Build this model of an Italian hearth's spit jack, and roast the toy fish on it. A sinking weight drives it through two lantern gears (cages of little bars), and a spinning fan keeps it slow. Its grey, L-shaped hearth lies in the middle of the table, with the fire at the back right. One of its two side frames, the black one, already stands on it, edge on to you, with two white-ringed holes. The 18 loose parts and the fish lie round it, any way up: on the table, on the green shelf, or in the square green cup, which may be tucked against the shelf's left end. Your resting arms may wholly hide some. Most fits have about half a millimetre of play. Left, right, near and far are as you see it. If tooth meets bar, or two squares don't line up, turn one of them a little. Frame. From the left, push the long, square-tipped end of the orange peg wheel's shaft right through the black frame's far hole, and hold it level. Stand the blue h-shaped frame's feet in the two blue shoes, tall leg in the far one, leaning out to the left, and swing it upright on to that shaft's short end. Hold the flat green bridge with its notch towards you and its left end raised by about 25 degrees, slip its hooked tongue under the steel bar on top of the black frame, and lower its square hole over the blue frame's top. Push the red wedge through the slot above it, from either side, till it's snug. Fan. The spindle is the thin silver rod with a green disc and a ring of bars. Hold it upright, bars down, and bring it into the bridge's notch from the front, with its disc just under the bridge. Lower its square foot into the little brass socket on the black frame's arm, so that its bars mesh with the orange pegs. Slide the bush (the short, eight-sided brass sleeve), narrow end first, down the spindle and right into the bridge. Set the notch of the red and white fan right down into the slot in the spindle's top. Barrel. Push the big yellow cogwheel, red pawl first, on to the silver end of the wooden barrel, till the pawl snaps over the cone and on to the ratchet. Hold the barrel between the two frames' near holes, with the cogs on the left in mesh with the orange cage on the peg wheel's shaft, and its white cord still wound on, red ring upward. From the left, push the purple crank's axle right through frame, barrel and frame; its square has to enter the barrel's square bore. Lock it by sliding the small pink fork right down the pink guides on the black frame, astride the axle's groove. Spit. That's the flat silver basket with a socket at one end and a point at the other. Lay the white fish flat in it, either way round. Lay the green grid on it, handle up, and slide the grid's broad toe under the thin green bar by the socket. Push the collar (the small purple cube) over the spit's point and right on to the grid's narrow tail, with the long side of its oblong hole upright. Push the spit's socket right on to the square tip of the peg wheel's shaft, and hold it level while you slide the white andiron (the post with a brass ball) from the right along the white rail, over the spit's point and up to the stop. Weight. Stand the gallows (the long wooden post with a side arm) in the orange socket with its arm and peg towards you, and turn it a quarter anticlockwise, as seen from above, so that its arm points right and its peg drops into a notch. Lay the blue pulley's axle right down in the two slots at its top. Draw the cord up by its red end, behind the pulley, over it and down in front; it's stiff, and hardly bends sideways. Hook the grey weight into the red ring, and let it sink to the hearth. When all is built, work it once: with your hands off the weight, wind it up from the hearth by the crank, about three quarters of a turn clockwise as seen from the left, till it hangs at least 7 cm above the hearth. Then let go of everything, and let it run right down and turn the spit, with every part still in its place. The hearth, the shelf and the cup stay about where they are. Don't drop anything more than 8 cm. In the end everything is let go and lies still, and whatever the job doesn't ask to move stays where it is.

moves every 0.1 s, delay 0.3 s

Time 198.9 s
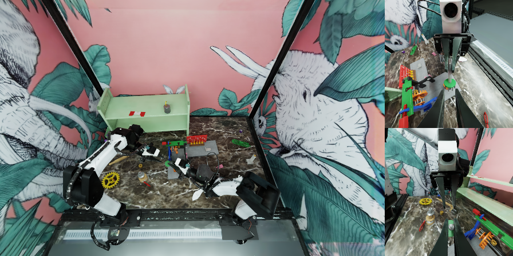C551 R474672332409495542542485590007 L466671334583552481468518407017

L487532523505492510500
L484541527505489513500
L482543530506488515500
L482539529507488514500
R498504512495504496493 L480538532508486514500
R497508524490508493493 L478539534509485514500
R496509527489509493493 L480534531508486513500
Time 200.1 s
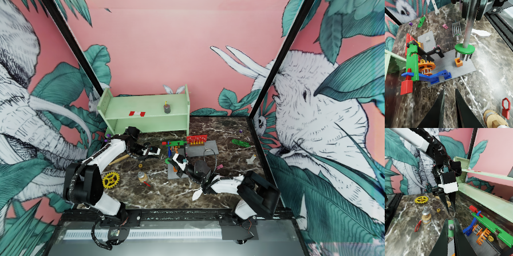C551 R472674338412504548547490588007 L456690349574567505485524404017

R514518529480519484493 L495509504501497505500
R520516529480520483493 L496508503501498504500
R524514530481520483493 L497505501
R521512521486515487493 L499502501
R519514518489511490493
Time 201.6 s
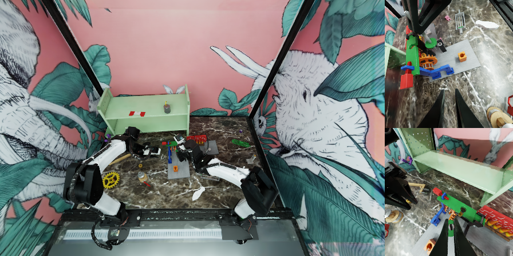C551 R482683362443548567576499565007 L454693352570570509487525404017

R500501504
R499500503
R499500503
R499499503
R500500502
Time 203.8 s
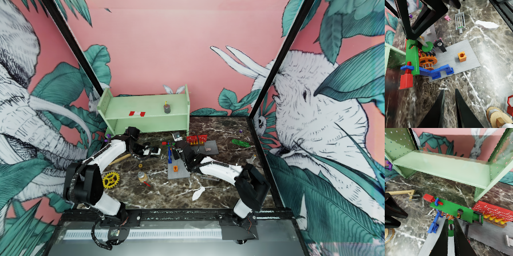C551 R481683365463551578590500543007 L454693351570570509487525404017

R514504502501527497493
R515505500501526497493
R515505507500521496493
R515504511500515496493
R514504513501511495493
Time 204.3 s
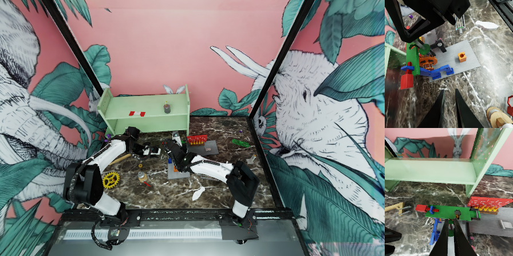C551 R480683367485550585599502517007 L455693351571570509487525404017

R513504511501508495493
R512504510501506495493
R510503509501505496493
R510502512501504496493
R510502514502504497493
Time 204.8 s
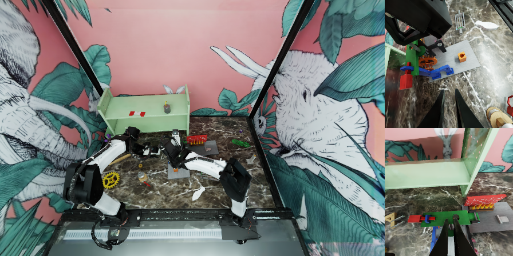C551 R480683371495551586600502504007 L455693351571570509487525404017

R510502517502504497493
R510502518502505498493
R510502517503505498493
R510502517503505499493
R510502517504505500493
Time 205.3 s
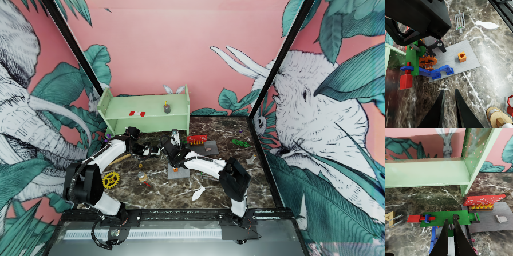C551 R480683371496553585600500505008 L455693351571570509487525404017

R510502517504505500493
R510501517504505500493
R510501517504505500493
R510501517504505500493
R510501517504505500493
R508501512503504500493
R505501506502503500493
R504500502502502500493
R503500498501501500493
R503500498
R504500496
R505500493502502499493
R508500494503503499493
R513501497503504499493
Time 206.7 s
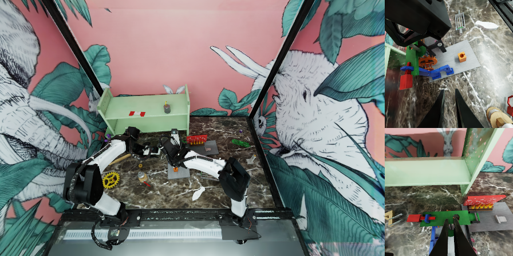C551 R480684371496553584600499505008 L455693351571570509487525404017

R516500498504505498493
R517499498504506498493
R515499497503505497493
R514499497503504497493
R514499497503504496493
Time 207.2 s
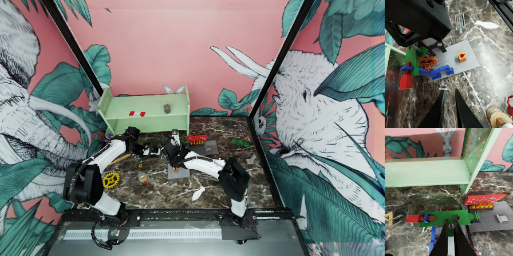C551 R480684371496552585600501504008 L455693351571570509487525404017

R514499497503504496493
R514499497502504496493
R512499497502503496493
R508496498
R504496498
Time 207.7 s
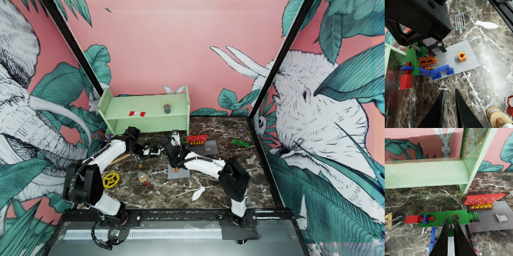C551 R481684371498551586600501502008 L455693351571570509487525404017

R501496499
hold
hold
hold
hold
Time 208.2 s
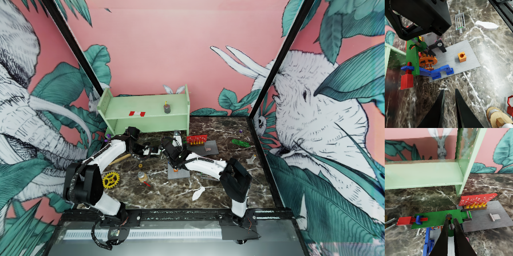C551 R484684370502549587600498499008 L455693351571570509487525404017

R497500499499498500493
R496499499
R496499499
R496498499
R496498501
R496498503
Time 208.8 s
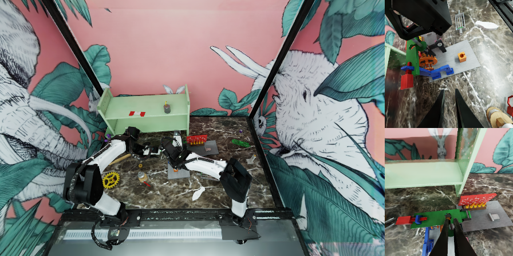C551 R485684370502550587600497499008 L455693351571570509487525404017

R496497504
R495497505
R494497507499498502493
R493497509499498503493
R493497509499498503493
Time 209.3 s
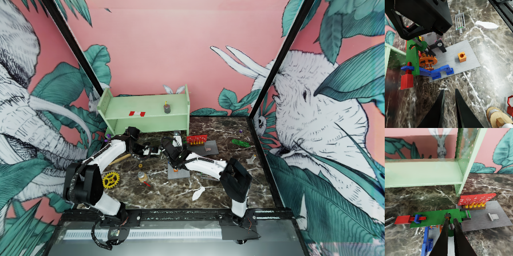C551 R485684370502550587600496500008 L455693351571570509487525404017

R492498507499498503493
R492499505
R492499505
R493499505
R493499505
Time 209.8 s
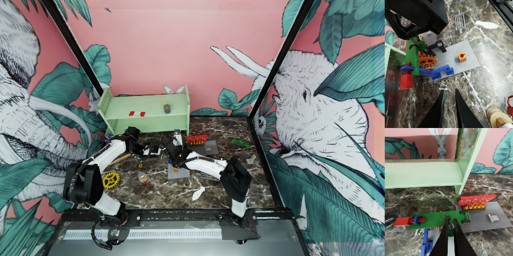C551 R485684371502550586600496500008 L455693351571570509487525404017

R494500505
R495500505
R497502504
R497502502
R498502500
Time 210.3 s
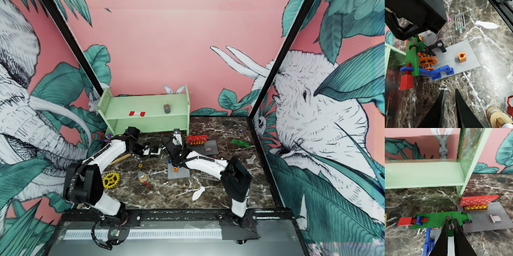C551 R484683371499551586600498502008 L455693351571570509487525404017

R498502499
R499502499
R499502499
R500502499
hold
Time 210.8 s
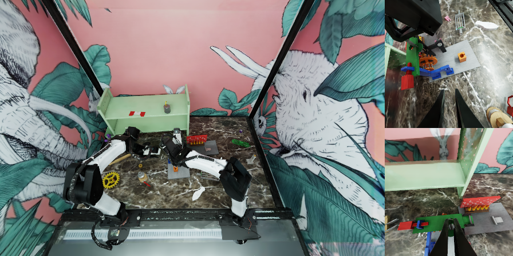C551 R483683373499551586600499501008 L455693351571570509487525404017

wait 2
R500502502
R500503505
R499504508
R498503509501500500493
R498500507
R499499504
hold
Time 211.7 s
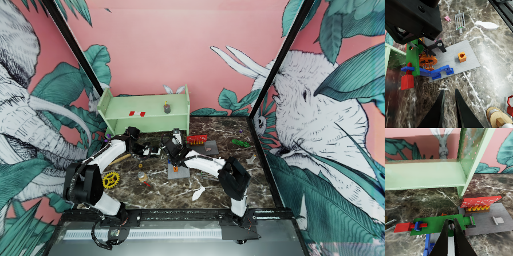C551 R483684374500551586600498501008 L455693351571570509487525404017

hold
hold
hold
hold
R501501502499500501493
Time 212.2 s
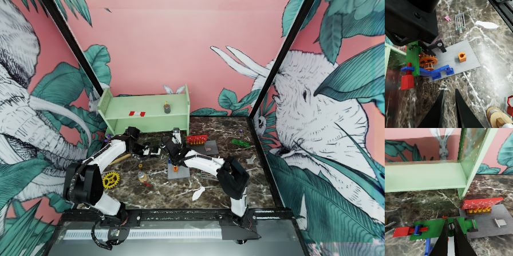C551 R483684375500550587600499501008 L455693351571570509487525404017

R501501502
R500502502500501502493
hold
hold
hold
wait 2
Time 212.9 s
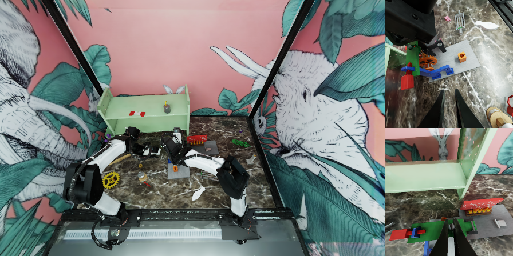C551 R483685376500550587600499501008 L455693351571570509487525404017

hold
R500502499
R500503499
R501506498499499499493
R501510498
R502510497
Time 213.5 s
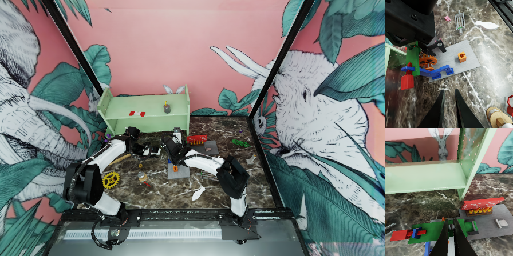C551 R483685376500550587600501500008 L455693351571570509487525404017

R502514497497499497493
R502516496497499497493
R503516496497499497493
R503516495496499496493
R504519494495498496493
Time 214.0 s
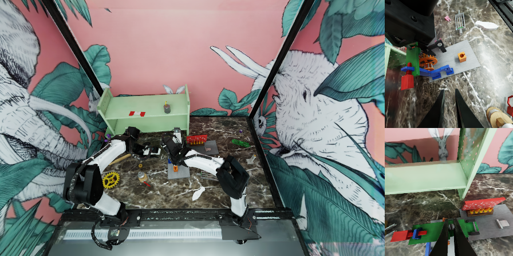C551 R483685376499549587600501500008 L455693351571570509487525404017

R504520494495498495493
R504523493494498495493
R505526492493498494493
R505527491493498494493
R506530491492497493493
R506533490491497492493
R507534489491497492493
R507537488490497491493
R508539487489497491493
R508541487488496490493
R508541487488496490493
R508541487488496490493
R508538488489497491493
R508534489490497491493
R500500500500500500493
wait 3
R499498497
R499495495499499498493
R499495495
R501495496
R501495497
R501495497
R501495497
R501495497
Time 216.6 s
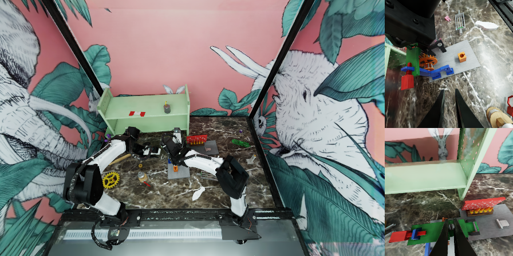C551 R483685376500549587600501500007 L455693351571570509487525404017

R501495497
R500495498
R499493499
R499493499
R499494499
R499494499
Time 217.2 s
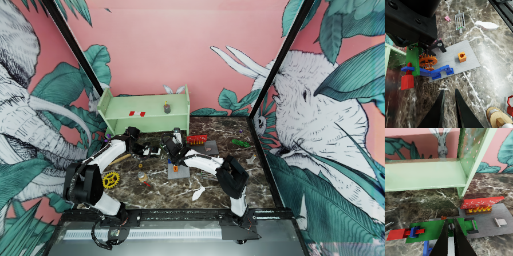C551 R483686375501551586600499500007 L455693351571570509487525404017

R499494500
R499494500
R499495500
R500495500
R501496501
R502496501
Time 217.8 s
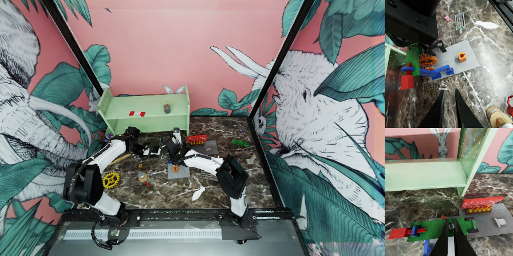C551 R483686375500551586600498500007 L455693351571570509487525404017

R501496501
R501496501
R501498502
R501499502
R501499501
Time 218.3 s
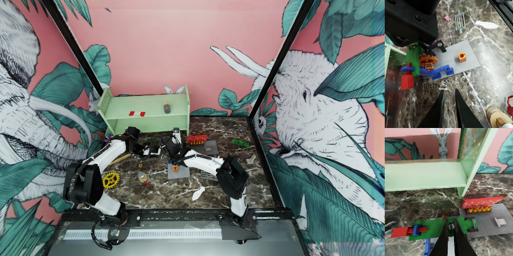C551 R483685375500551586600499501007 L455693351571570509487525404017

R501499502
R501499502
R503500503
R504500504
R503501504501501501493
R503502504
R503503503
R503503502
R503504502
R503504501
